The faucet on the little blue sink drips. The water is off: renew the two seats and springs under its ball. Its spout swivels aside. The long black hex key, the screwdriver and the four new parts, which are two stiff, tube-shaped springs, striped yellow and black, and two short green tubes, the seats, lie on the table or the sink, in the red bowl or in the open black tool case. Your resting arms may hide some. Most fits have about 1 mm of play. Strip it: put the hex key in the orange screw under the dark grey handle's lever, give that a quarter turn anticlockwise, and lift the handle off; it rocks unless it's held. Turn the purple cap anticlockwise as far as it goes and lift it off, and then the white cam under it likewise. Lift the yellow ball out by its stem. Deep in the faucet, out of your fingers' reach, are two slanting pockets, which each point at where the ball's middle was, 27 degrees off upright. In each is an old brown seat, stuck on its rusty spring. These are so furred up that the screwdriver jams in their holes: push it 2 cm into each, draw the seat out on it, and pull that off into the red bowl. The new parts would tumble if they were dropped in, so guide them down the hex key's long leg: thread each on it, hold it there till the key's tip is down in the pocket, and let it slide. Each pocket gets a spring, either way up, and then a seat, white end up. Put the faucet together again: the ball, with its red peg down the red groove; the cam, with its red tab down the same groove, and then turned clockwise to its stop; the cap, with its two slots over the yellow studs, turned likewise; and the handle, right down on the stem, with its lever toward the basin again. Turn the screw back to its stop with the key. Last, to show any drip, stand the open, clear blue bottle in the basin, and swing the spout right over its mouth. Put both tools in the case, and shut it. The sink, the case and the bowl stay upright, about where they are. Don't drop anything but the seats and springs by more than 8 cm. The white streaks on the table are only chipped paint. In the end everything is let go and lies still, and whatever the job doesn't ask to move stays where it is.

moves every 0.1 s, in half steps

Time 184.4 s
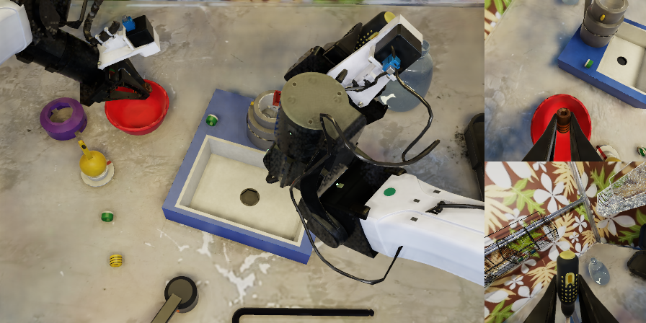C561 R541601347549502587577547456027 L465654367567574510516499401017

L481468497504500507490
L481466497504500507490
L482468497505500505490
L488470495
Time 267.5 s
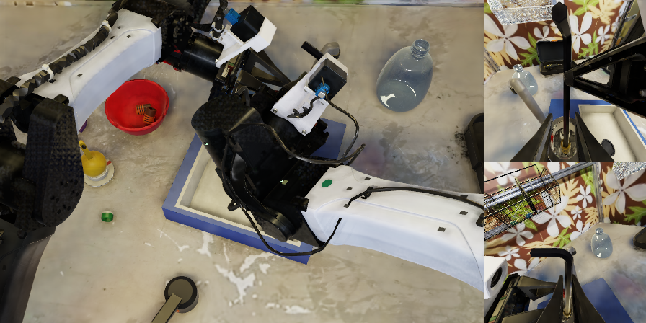C561 R527624349542518589580539454011 L521635354593523470468503405031

R495506504 L477490506
R497506503 L481496505
R497502503 L485506504494502500500
R495506504 L488518503492502500500
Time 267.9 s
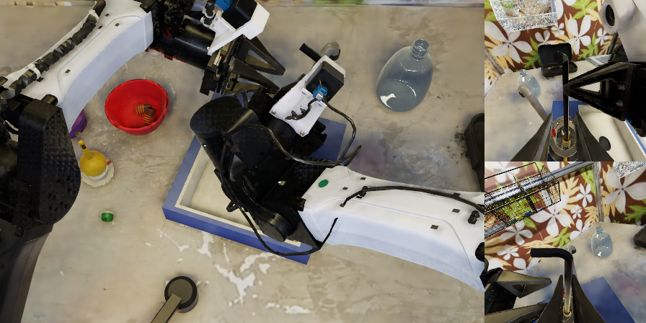C561 R526626350542519589580539454011 L518630354593523470468506405031

R495510504 L492528502492502500500
R495508504 L492538502488500501500
R492504502 L495538504490500501500
R490504503 L495534504490500501500
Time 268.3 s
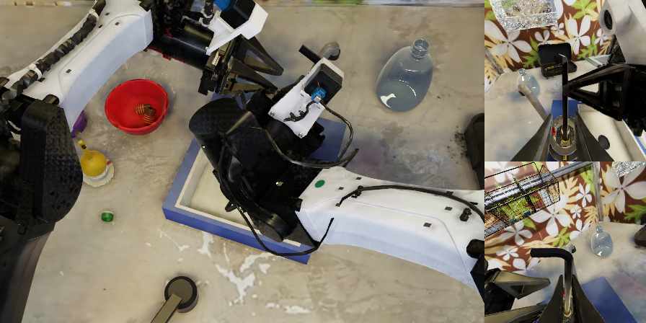C561 R526627350543518589579540454011 L518631354593523470468504405031

R490504503 L497524503494500500500
R490502503 L498512501
R490502503
R490502503 L501494498
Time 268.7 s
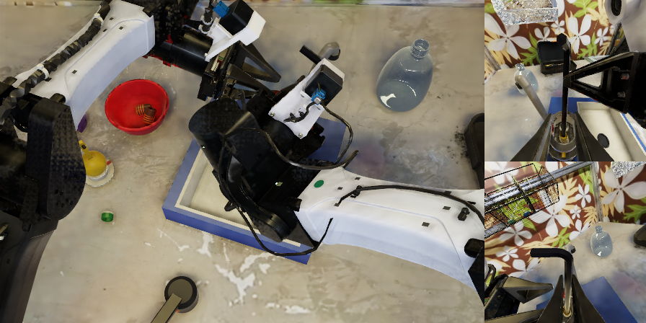C561 R526627350543518588579540453011 L517635355592522469468500405031

R490502503 L502494499
R490502503 L500492500
R490502503 L501488502
R490502503 L502488501
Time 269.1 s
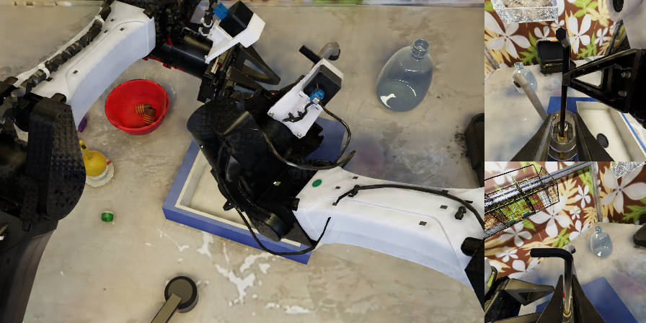C561 R526626350544517588579540453011 L517636354592522469468500405031

R492502502 L502488501
R492504502 L500488500
R492504502 L500488500
R494502502 L500488500
R494502502 L500490500
R494502502 L500490500
R494502502 L500488500
R494502502 L500490500
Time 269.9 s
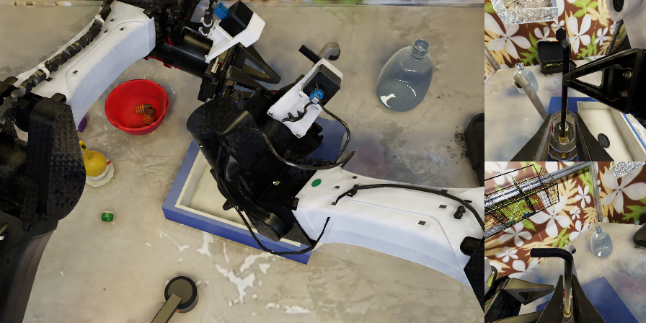C561 R526626350544517588579540453011 L517635355592522469468501405031

R494502502 L500490500
R494502502 L500492500
R494502502 L500494500
R494502502
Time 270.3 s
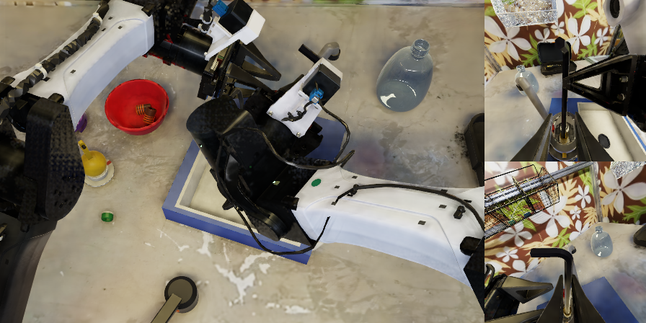C561 R526626350544517588579540453011 L517634355593522469468502405031

R496502501
R496502501
R496504499
R498504501
R498504499
R504502499
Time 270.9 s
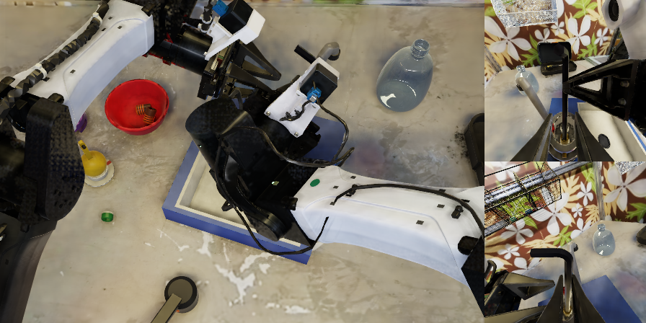C561 R525627351542518589580540454011 L517634355593522469468502405031

R516494498
R522490498500502500490
R524490497
R524484497
